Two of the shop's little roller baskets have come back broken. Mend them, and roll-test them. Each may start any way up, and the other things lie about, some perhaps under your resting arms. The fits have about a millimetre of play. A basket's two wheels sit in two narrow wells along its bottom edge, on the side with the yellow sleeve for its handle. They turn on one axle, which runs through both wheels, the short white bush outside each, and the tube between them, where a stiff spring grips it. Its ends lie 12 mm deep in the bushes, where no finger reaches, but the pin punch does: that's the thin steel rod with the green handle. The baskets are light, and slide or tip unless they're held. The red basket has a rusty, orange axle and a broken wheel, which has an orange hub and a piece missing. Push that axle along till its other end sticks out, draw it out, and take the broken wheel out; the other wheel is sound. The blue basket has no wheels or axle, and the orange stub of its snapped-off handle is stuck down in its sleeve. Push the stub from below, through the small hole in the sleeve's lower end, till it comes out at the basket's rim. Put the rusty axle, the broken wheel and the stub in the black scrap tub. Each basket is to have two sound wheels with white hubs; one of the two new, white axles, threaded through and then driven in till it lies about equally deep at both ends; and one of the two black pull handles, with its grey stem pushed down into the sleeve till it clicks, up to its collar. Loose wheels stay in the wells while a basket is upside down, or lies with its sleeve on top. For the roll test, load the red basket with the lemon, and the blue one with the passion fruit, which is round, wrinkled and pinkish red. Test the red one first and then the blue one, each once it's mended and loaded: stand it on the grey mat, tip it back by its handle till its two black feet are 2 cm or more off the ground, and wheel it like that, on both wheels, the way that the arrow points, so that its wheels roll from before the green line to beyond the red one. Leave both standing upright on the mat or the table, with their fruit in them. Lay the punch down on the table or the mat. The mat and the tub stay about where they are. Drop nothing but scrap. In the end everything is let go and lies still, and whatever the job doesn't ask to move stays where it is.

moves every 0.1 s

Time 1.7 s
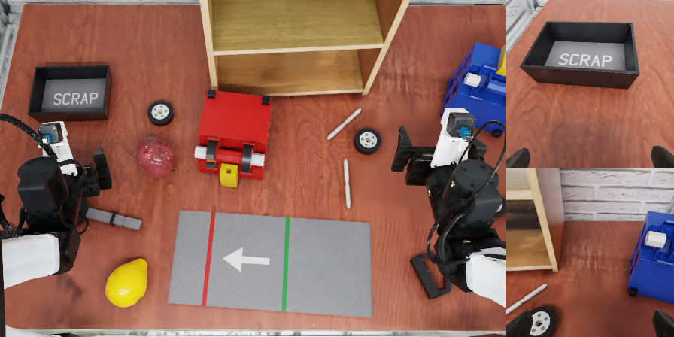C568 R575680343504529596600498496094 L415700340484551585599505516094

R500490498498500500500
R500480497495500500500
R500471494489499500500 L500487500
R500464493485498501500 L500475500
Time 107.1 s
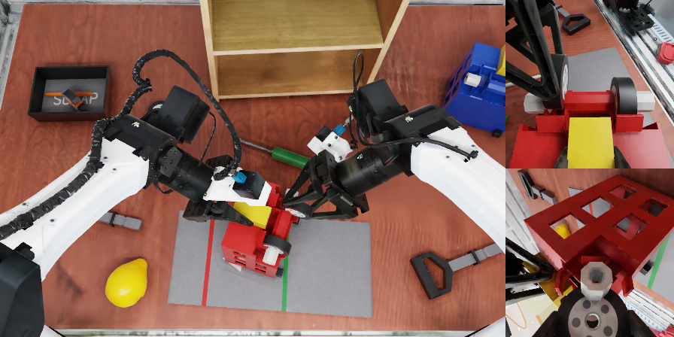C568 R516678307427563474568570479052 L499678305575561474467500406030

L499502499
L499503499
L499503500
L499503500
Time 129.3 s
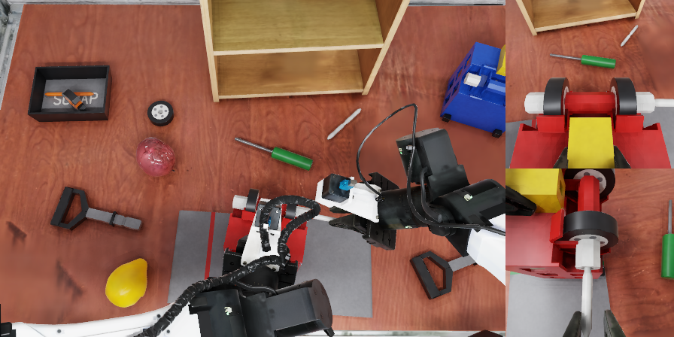C568 R531682304433573512519501598019 L504678297514560579598500482030

R506502494504500519500
R500497495505498516500
R499495497505498516500
R500495496505498517500
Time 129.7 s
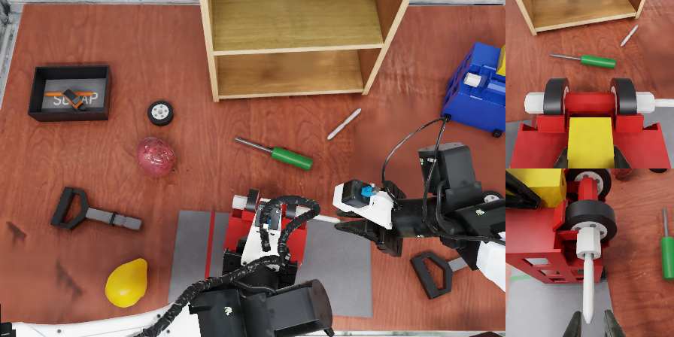C568 R533684303423562515521502598019 L504678297514560579598500482030

R502498495504498515500
R498497495504498511500
R495494497504497507500
R495495497502498504500
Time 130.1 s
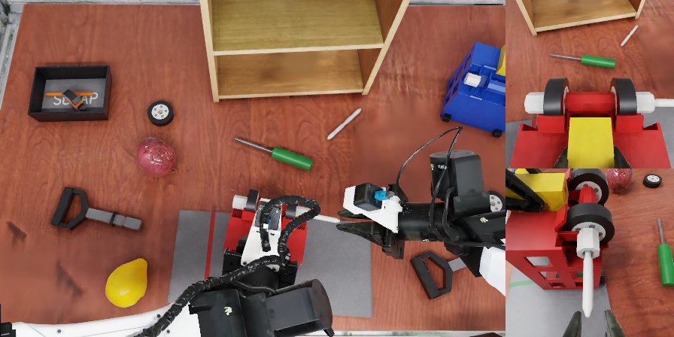C568 R534683303418554517521501598019 L504678297514560579598500482030

R497497496501499503500
R498498496
R499499495
R499500494
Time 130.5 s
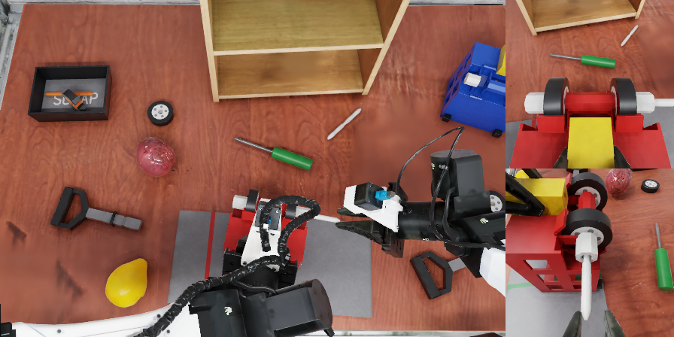C568 R533683304417553517520499598019 L504678297514560579598500482030

R499500495
R500500497
R500500498
hold
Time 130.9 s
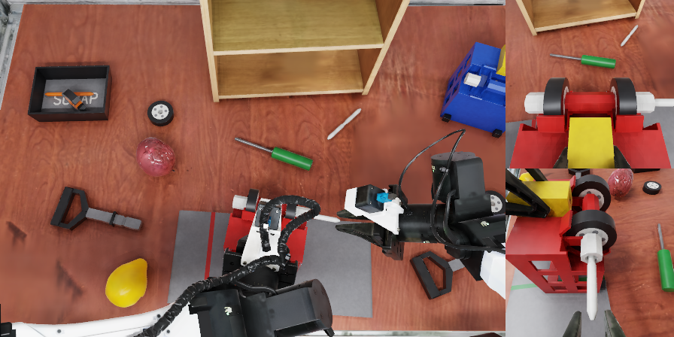C568 R533683303416552517520500598019 L504678297514560579598500482030

hold
hold
hold
R500501500500500500486 L499501500
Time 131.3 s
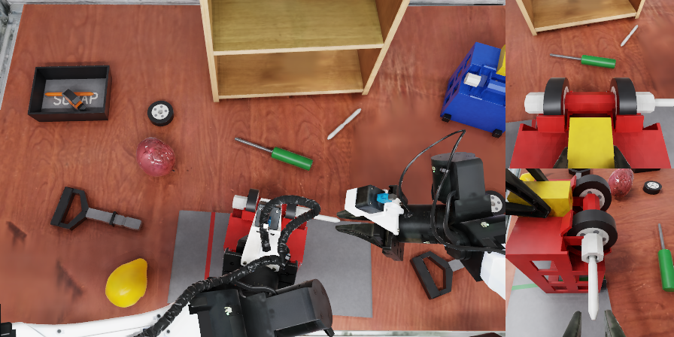C568 R533683303416552517520501598014 L504678297514560579598500482030

R500501500500500500486 L499502500
R500501500500500500495 L499503500
L499504500
R500500501 L498504499
R500499502499500500500 L498505499
R499497510500503500500 L501504498499500499490
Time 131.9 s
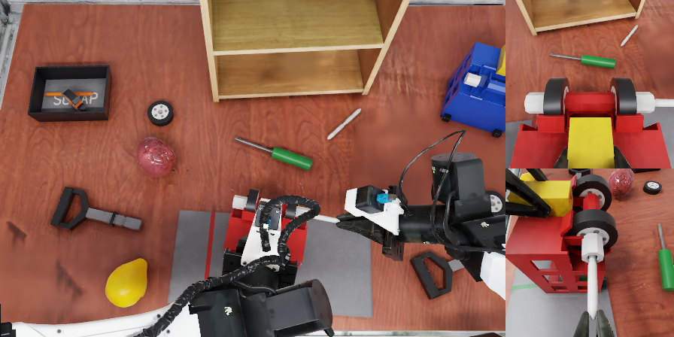C568 R533683303416552517520501598007 L504678297514560579598500482030

R498496517501506500500 L503504498498501498490
R483494516501504501500 L503504498
R469493515503501501500 L503503498
R468493513504499501500 L503503497
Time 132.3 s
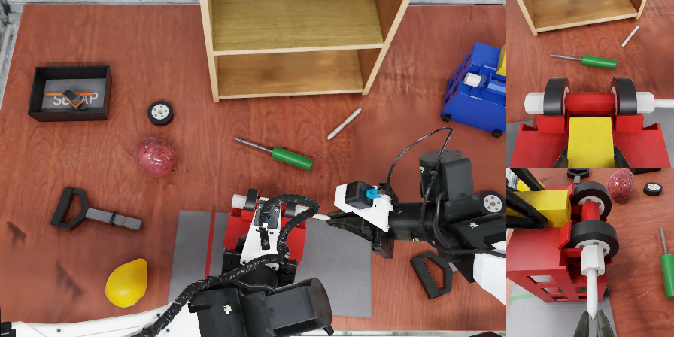C568 R528683304416552517521502598007 L503678297514560579599500483030

R470495509503499501500 L504503497
R471496505501497501500 L505503496
R478497504 L505503496
R485497502 L505503496
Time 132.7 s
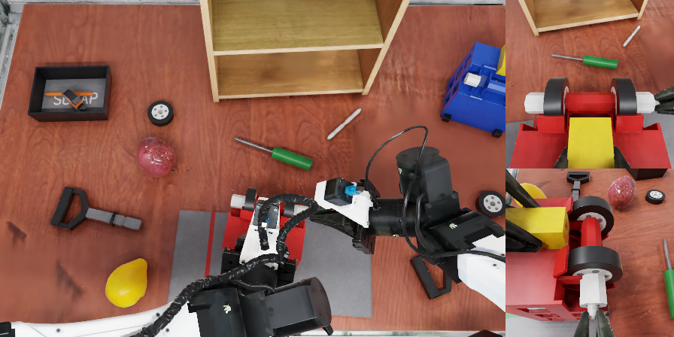C568 R522683305416551517520501598007 L503678297513560579599500483030

R498496500500499499507 L505503496
R507495498500499499507 L505503496
R511496497500499499505 L505503496
R512494498 L505503496
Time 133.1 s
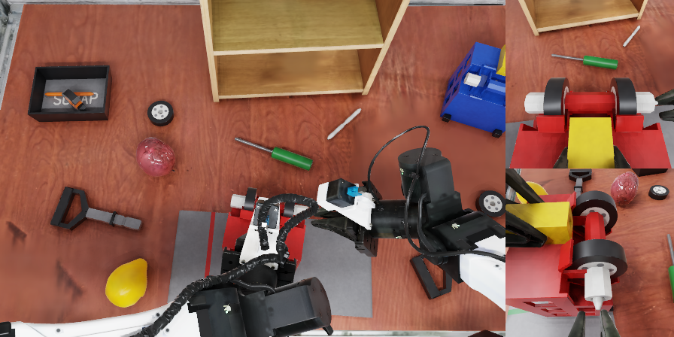C568 R524683304416552516520504598013 L503678297513560579599500483030

R508494500502498500487 L505503496
R504496500502498499487 L505503496
R501496501 L505503496
R500495503503499500500 L505503496
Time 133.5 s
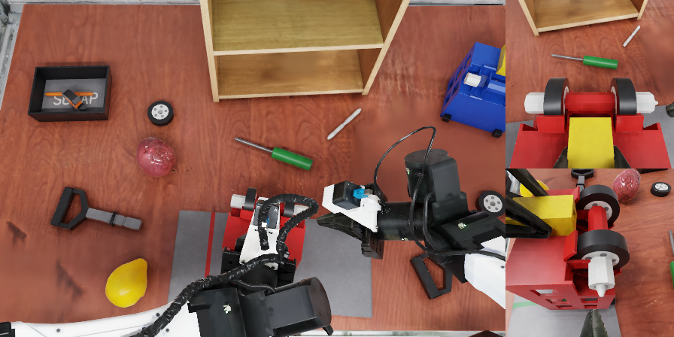C568 R525683303416552514519505598000 L503678297513560579599500483030

R500494504503499500500 L505503496
R500493505503499500500 L505503496
R496494505503500500500 L505503496
R492494506 L505503496
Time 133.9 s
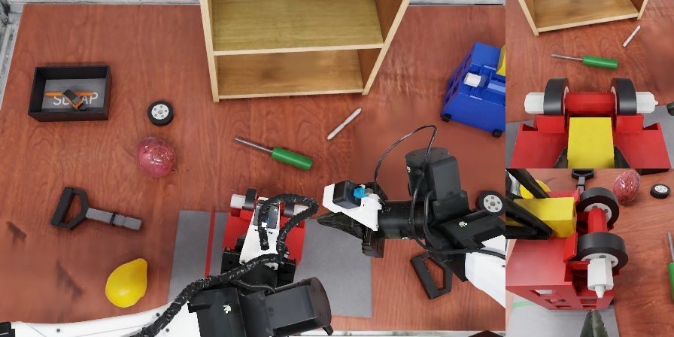C568 R525682303416552514519503598000 L503678297513560579599500483030

R489496506 L505503496
R487496507 L505503496
R486498508 L505503496
R487499510 L505503496
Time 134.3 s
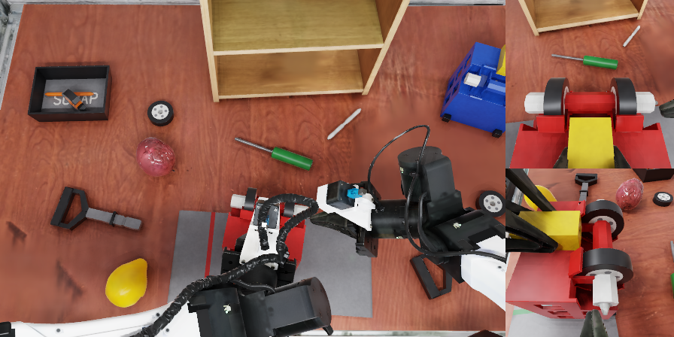C568 R522681303415551513517503599000 L503678297513560579599500483030

R491501510501503499500 L502502497499501499490
R495501510501503499500 L499500498499500501490
R503500508502503499514
R509500506502502499514 L500500498
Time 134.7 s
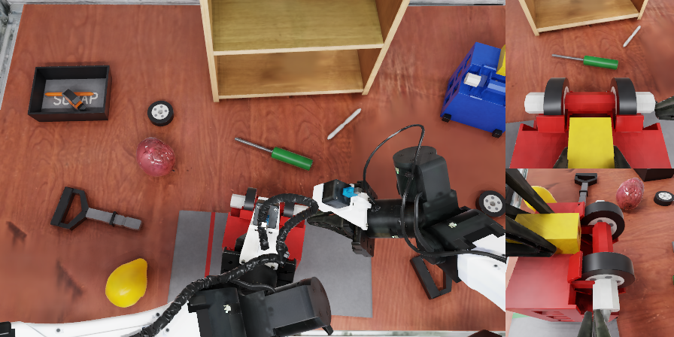C568 R521681303415551513517504599007 L503678297513560579599500483030

R515496505502502499517 L501500498
R518493504502502498507 L501500498
R516489504503502498500 L501500498
R511488500 L501500498
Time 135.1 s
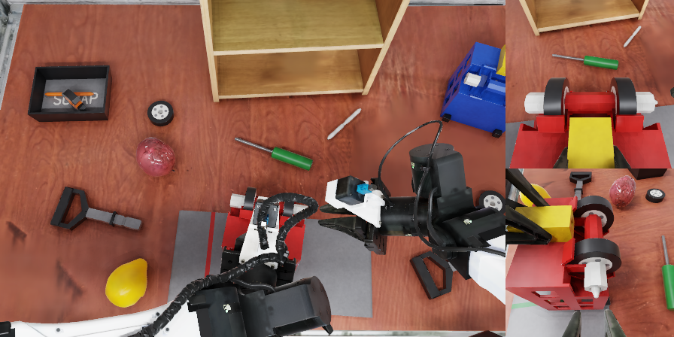C568 R526679304416552516519502598019 L503678297513560579599500484030

R509491497 L501500498
R508493496 L501500498
R507494497 L501500498
R507492497 L501500498
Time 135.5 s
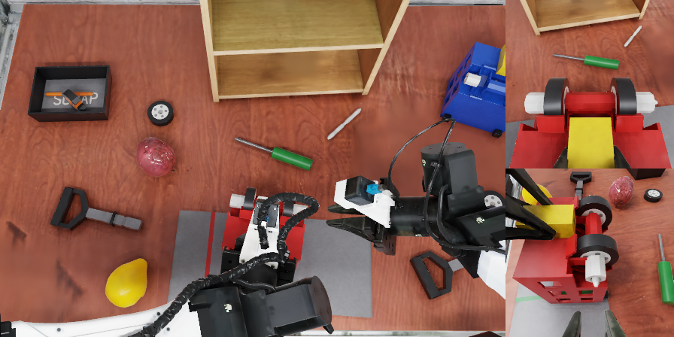C568 R529678303416552515519502598019 L503678297513561579599500484030

R507492498 L501500498
R505493498 L501500498
R502495498
R500497499
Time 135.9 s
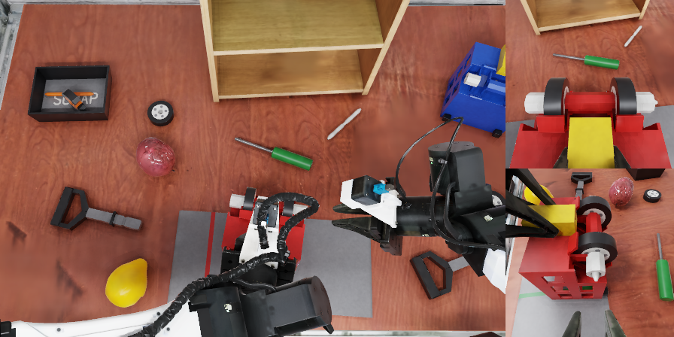C568 R531676303416552515519502598019 L503678297513561579599500484030

R500497500
R500497501
R500497501
hold
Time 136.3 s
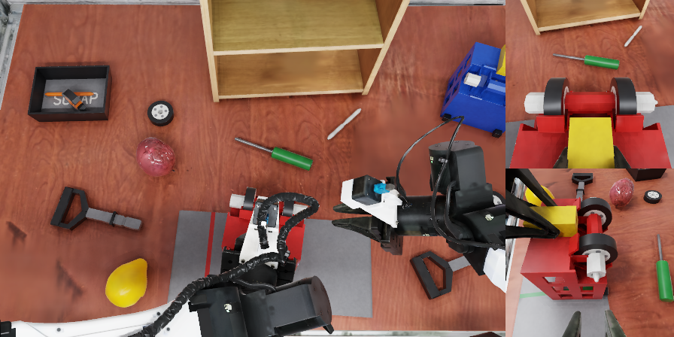C568 R531676303416552515519502598019 L503678297513561579599500484030

hold
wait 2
R497493509500502499500
R495486519500503498500
R492489533499505496500
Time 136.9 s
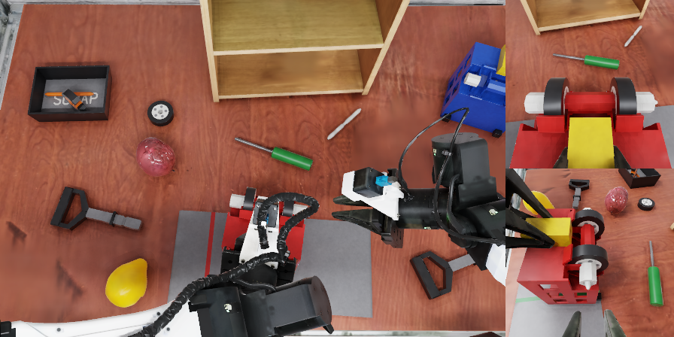C568 R530671307416551517519499598019 L503678297513561579599500484030

R491502541497507494500
R491515540495508492500
R492525539496509492526
R492529540498509492526
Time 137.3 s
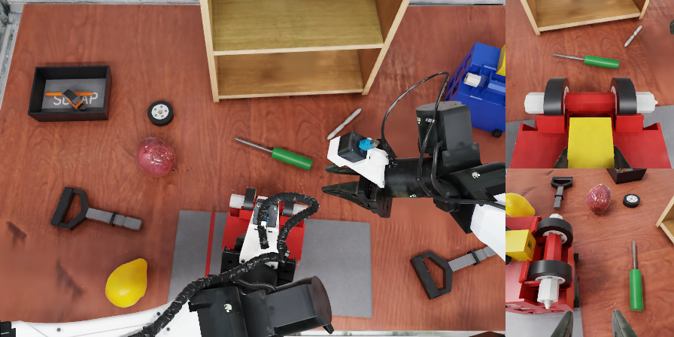C568 R527672317418555519523502597032 L503678297513561579599500484030

R492532541499509493514
R492537539500508493500
R492538537502508494500
R492539535502507494500
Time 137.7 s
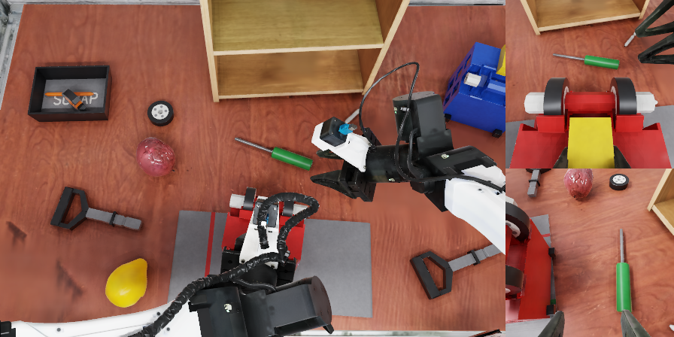C568 R525684327423560521529504596045 L503678297513561579599500484030

R492539533503507495500
R493537530503506496500
R494533525503506496500
R495527521503505497500
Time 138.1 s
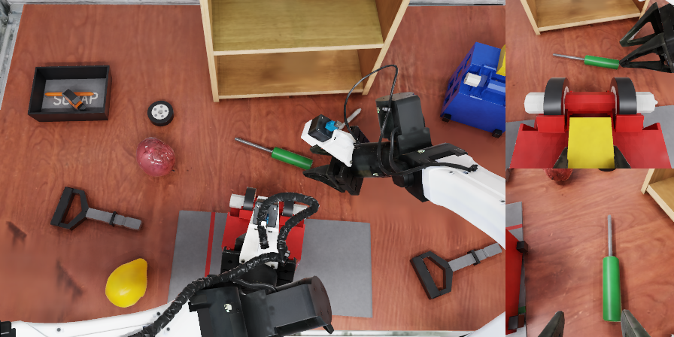C568 R523695334426563524533503594045 L503678297513561579599500484030

R495521518503504497500
R496518515503504497500
R496518513503503497500
R496518511502503497500
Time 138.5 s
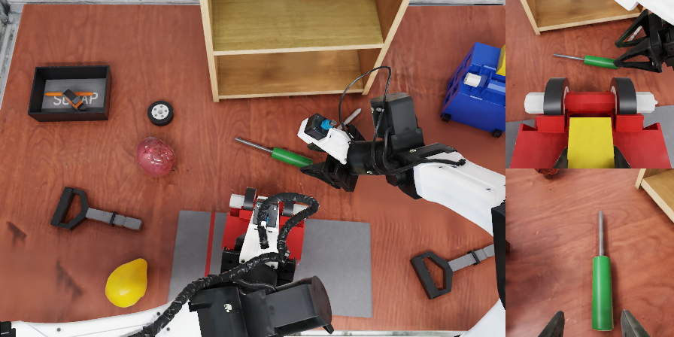C568 R523699337427563526534501594045 L503678297513561579599500484030

R497518509501503497500
R497517508501503497500
R497516508501503498500
R497517508501503498500
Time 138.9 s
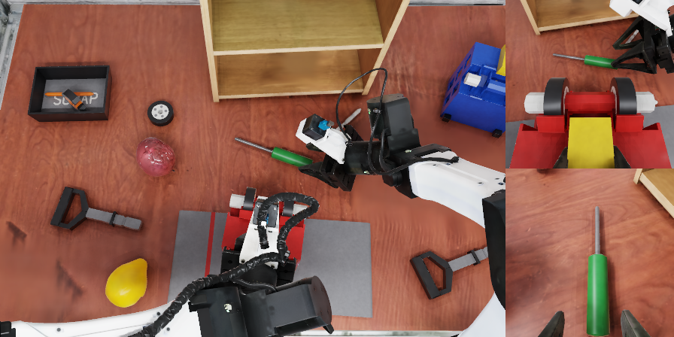C568 R523702339427563527535501594045 L503678297513561578599500484030

R497515507500503498500
R497512506500502497500
R497510505501502497500
R498509504501502498500
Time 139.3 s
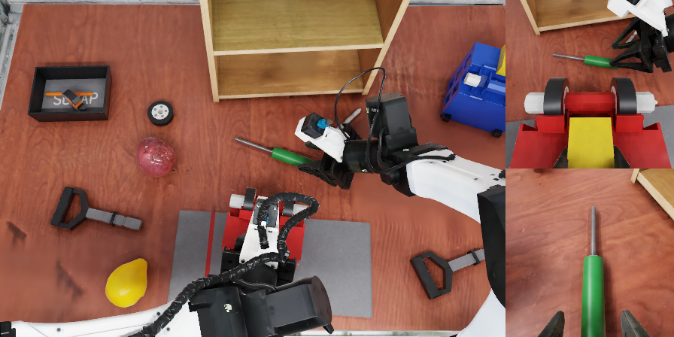C568 R522702340427563528535500593045 L503678297513561578599500484030

R498511501500502497500
R499512501499502497500
R499511500499502498500
R500508500
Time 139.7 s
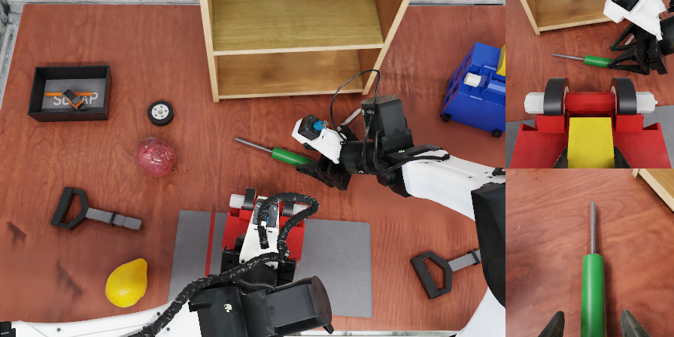C568 R522704340429564528536500593045 L503678297513561578599500484030

R501503500
R501502499
R501502497
R501503496
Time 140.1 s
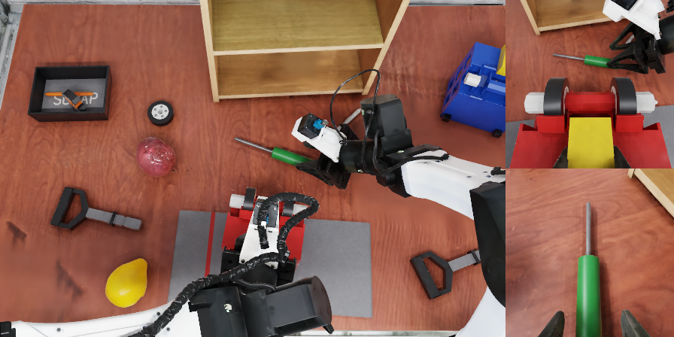C568 R522704341429564529537499593045 L503678297513561578599500484030

R501502496
R500502497
hold
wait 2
R494505501
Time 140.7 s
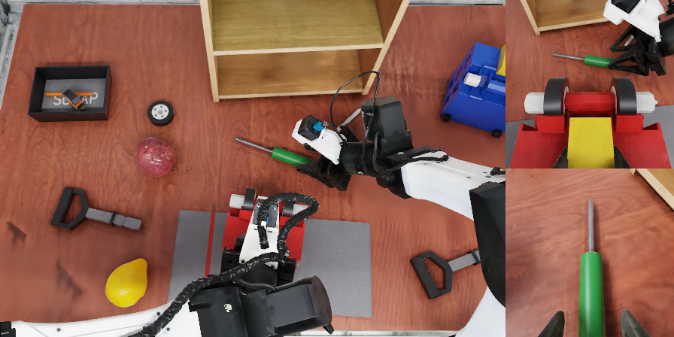C568 R522705340429564529537499593045 L503678297513561578599500484030

R489509503
R487512505
R491508507
R492502511
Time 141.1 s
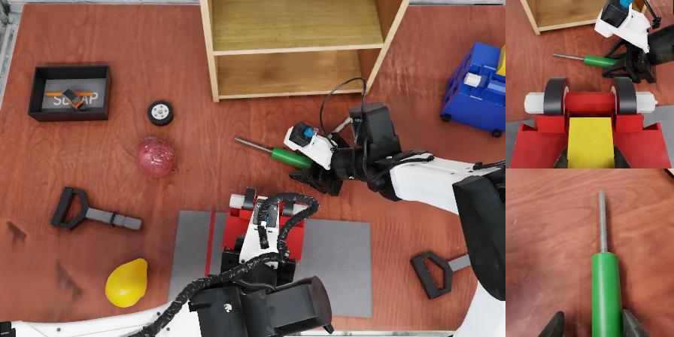C568 R519710339429566526536502593045 L503678297513561578599500484030

R492498513503501501500
R491498514504501501500
R490499513503501501500
R491499513503501500500
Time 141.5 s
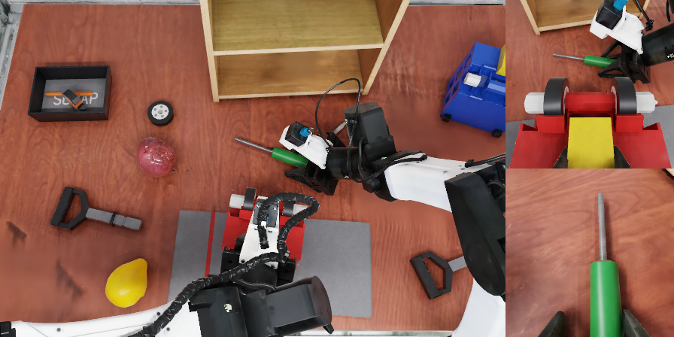C568 R517711340429565527536501593045 L503678297513561578599500484030

R491501512
R493502511
R496502509
R498502507
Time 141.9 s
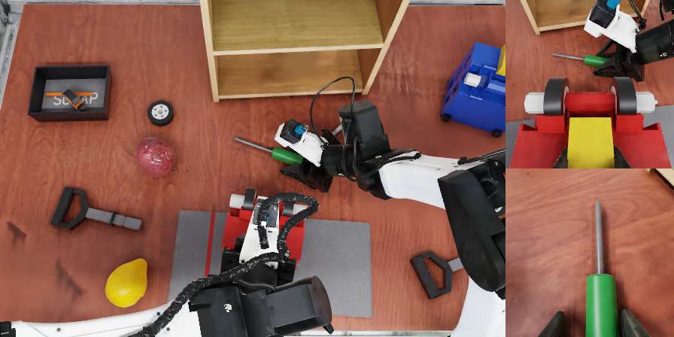C568 R515711341429564528536500593045 L503678297513561578599500484030

R499502506
R499502506
R500502505
R501502502
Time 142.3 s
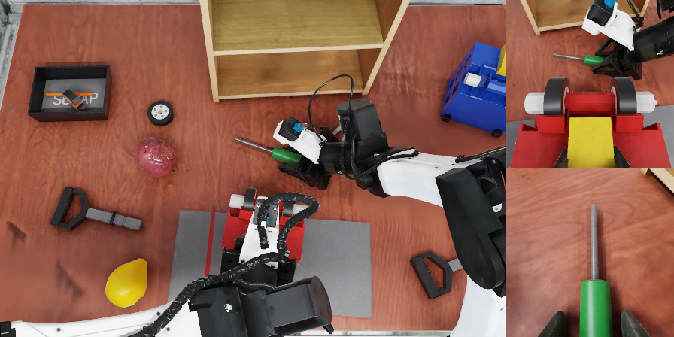C568 R514711343429564529537500593045 L503678297513561578599500484030

R502502500
R502502500
R502502500
R502502500
R502502500
R502502500
R501502500
R501502500
R501502499
R501501499
R501501499500500500460
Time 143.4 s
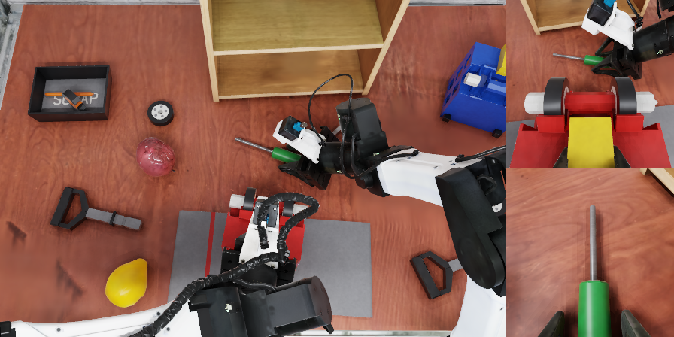C568 R514711343429564528537500593035 L503678297513561578599500484030

R501501499500500500460
R501501499500500500475
R501501499500500500479
R501501499500500500479
R501501499500500500479
R502488500
R504476500
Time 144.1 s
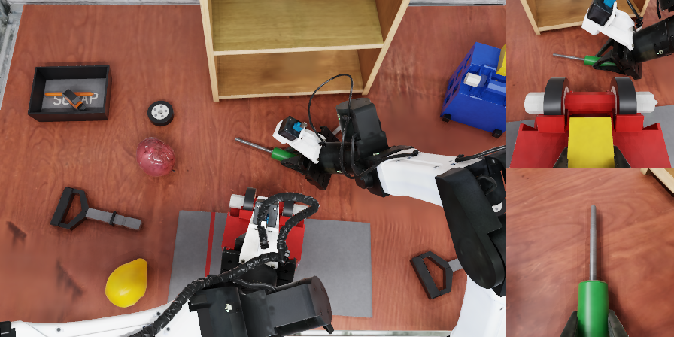C568 R514711343429564528537500593021 L503678297513561578599500484030

R517469501500498500490
R528463501500496500490
R536457505502495502490
R523458505504494504490
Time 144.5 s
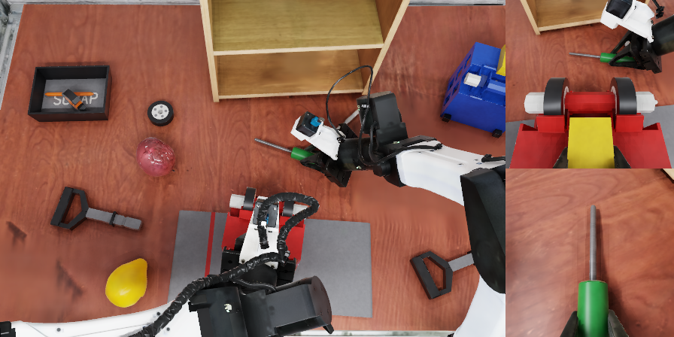C568 R526710343434570526539502592021 L503678297513561578599500484030

R516455495505491507490
R515453487506489508490
R520450481506489509490
R516455486506491508490
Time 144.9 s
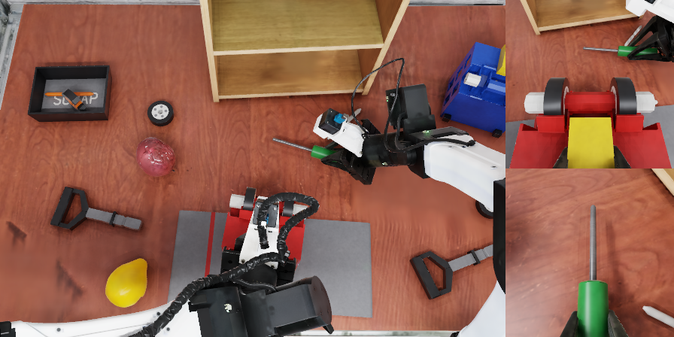C568 R534703341433570524535501594021 L503678297513561578599500484030

R515460477505491508490
R515466469503490508490
R518465462502490508490
R513466472503492508490
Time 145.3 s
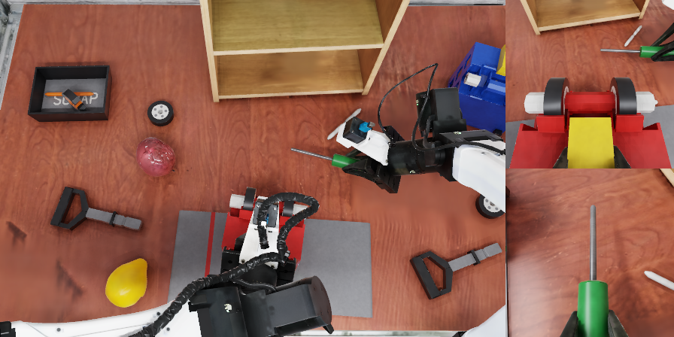C568 R543699334432570520530502595021 L503678297513561578599500484030

R511466470504492508490
R510468465503492508490
R514468458503492508490
R509470468503494509490
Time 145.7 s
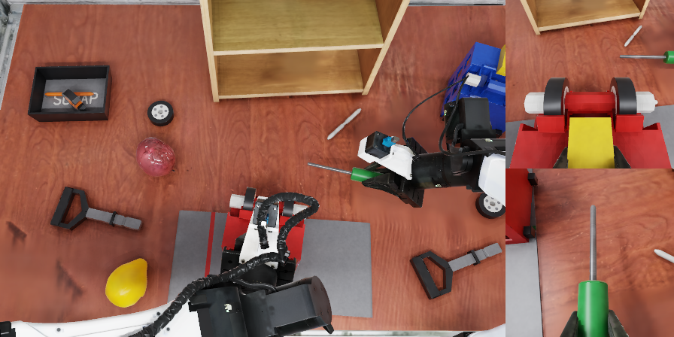C568 R550695326431571518527502596021 L503678297513561578599500484030

R507471466503493509490
R507473462502493509490
R510472455502493509490
R506473464502495509490
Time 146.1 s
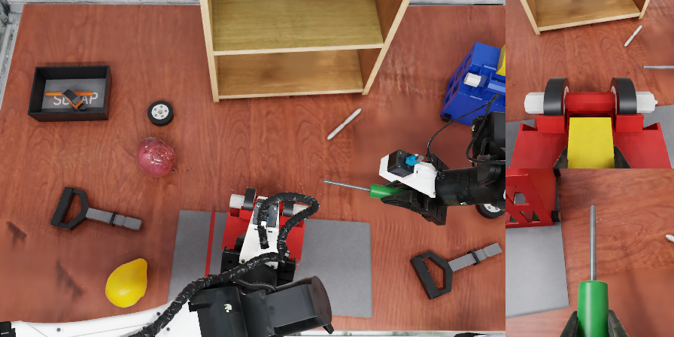C568 R556691317431570516523501597021 L503678297513561578599500484030

R502474463502494509490
R500477463502495509490
R501478462501496509490
R501477466502497509490
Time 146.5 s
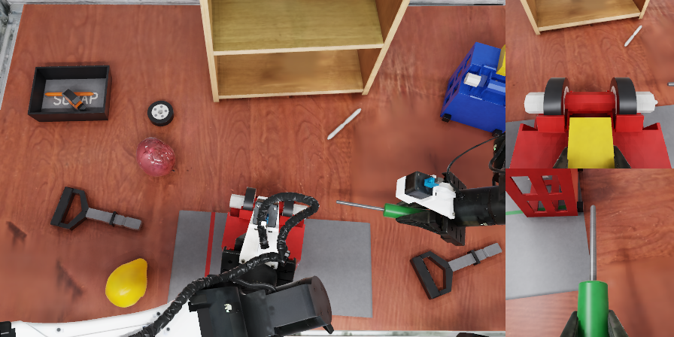C568 R560689307430570513520501598021 L503678297513561578599500484030

R498478472502497509490
R494481479501497509490
R486482484501498509490
R482483489502499508490
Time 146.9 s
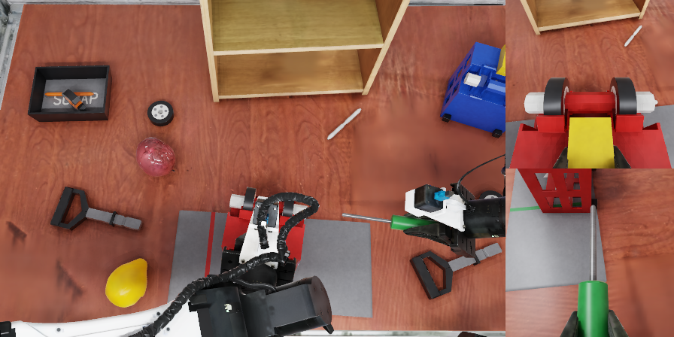C568 R562688302429570511517501599021 L503678297513561578599500484030

R480483491502500508490
R479483493502500508490
R480484496501501508490
R481484496501502509490
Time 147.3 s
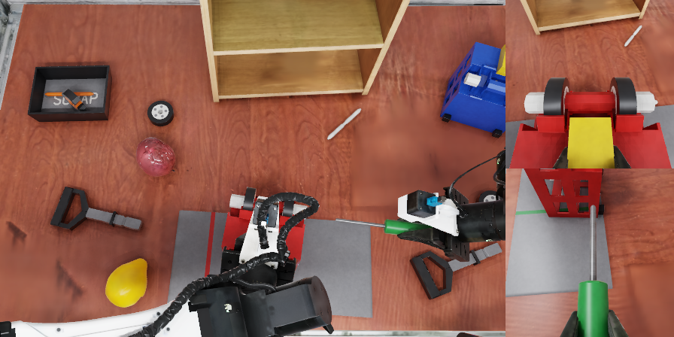C568 R559687301429570510515501599021 L503678297513561578599500484030

R482484497501502509490
R485484497501502509490
R487484498502502509490
R488485498502502509490
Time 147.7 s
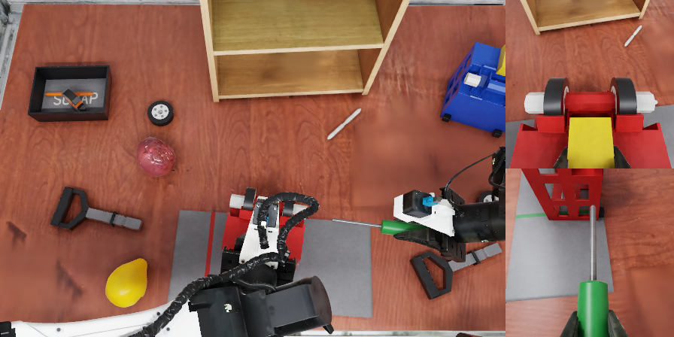C568 R557687301429570511516501599021 L503678297513561578599500484030

R488485498502501509490
R488484498502501508490
R488484498502501508490
R490486497501501508490
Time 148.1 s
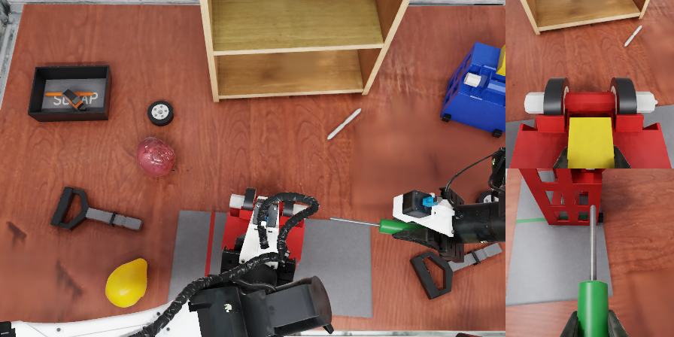C568 R556685301428568513517499599021 L503678297513561578599500484030

R492490498500501507490
R495495498499500505490
R497497498499500503490
R499499498
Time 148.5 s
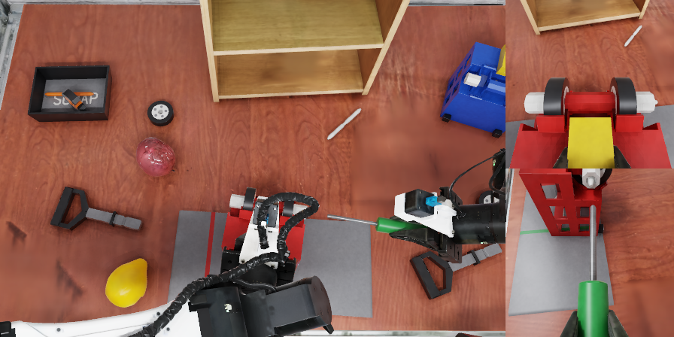C568 R554683300424564513517500599021 L503678297513561578599500484030

hold
hold
hold
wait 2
R497499503500501499490
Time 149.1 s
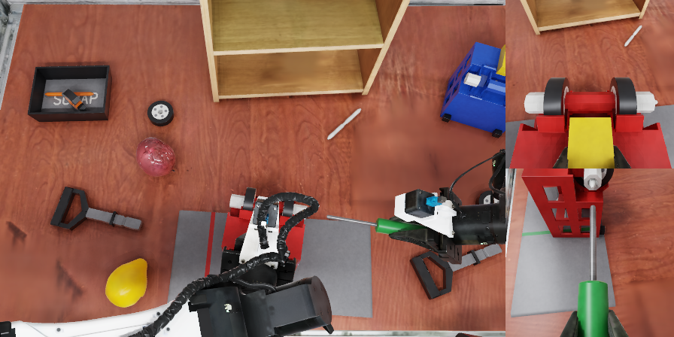C568 R554683300424564513517501598021 L503678297513561578599500484030

R493498506500502499490
R490498507
R489498507
R491498507
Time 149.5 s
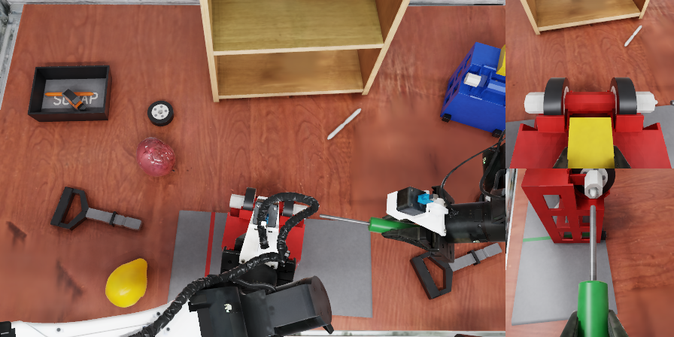C568 R551683300424564512517502598021 L503678297513561578599500484030

R491499507
R494499507
R494500506502501499490
R494500505503500499490
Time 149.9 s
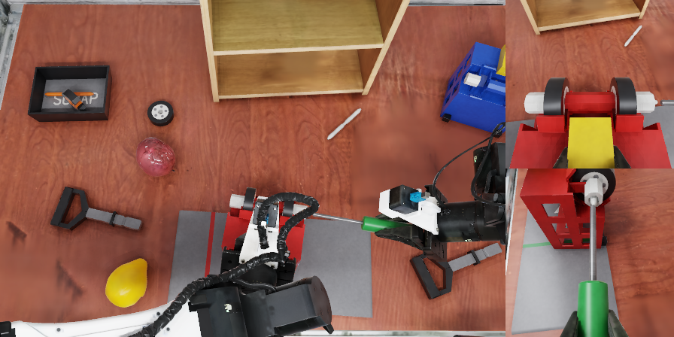C568 R548682301424563512517503598021 L503678297513561578599500484030

R493500505503500498490
R496499505503500498490
R498499505503500498490
R500499506503501498490
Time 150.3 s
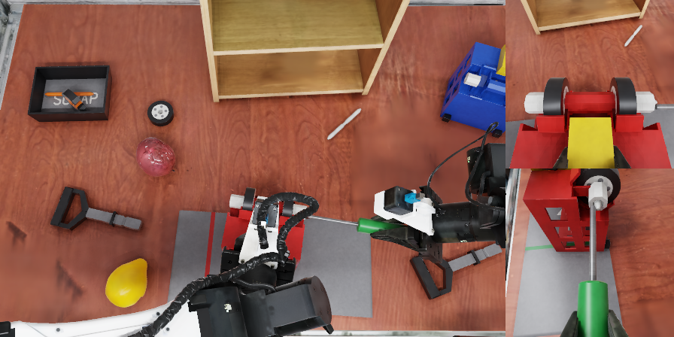C568 R547682300423563511517504599021 L503678297512561578599500484030

R501499506503501498490
R501500506503501498490
R501500506503500498490
R501500505503500498490
